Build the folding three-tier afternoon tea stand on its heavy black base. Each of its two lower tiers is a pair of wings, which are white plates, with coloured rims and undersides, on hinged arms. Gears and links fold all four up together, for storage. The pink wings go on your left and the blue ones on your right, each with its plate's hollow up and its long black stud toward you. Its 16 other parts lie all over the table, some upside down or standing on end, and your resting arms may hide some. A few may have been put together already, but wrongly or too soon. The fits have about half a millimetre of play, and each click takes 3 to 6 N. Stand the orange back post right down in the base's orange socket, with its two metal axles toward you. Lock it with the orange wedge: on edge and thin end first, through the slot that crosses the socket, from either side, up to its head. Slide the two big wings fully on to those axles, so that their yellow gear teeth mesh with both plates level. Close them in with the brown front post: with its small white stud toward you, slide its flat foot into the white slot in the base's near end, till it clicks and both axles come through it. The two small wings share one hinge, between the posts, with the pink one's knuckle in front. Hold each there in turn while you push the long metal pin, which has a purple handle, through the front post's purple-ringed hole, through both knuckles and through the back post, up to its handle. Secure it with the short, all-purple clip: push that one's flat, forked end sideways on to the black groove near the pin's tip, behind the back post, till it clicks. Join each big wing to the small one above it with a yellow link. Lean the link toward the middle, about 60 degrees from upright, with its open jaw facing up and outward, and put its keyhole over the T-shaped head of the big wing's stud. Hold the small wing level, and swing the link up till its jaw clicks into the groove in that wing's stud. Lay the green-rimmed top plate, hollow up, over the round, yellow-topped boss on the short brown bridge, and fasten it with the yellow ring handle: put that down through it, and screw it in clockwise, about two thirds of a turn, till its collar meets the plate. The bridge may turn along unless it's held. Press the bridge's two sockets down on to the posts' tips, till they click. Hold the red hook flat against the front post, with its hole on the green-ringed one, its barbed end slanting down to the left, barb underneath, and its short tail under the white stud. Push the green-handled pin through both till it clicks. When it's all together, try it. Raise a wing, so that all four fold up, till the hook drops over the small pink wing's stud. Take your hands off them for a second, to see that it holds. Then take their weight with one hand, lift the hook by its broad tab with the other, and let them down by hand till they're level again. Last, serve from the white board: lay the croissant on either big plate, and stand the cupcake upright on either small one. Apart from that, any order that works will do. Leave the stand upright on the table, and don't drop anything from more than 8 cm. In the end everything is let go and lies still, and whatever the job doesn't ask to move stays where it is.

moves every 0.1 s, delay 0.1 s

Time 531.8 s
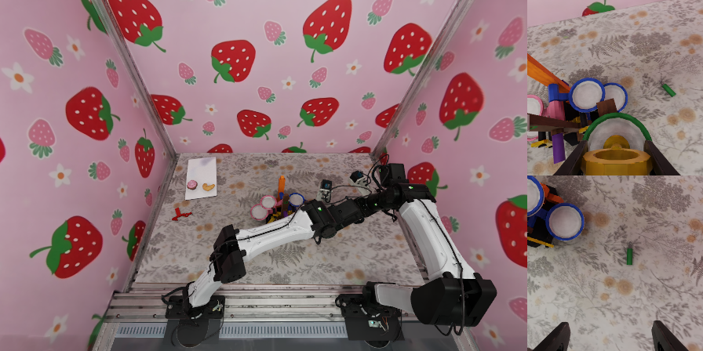C551 R586675351478589540589501546070 L548669348508567573598507483050

L467437514498493483490
L464441510496493482490
L464449514495495485490
L461456519497497490490
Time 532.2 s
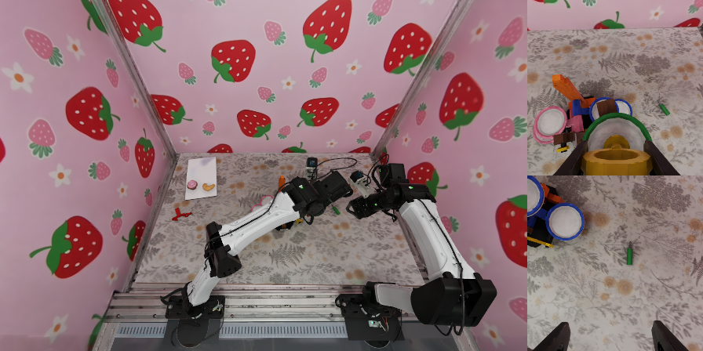C551 R586675351478589540589501546070 L539652355511568573599493491050

L462468519497499496490
L475478510498502499490
L484484509500505502490
L489497511500507506490
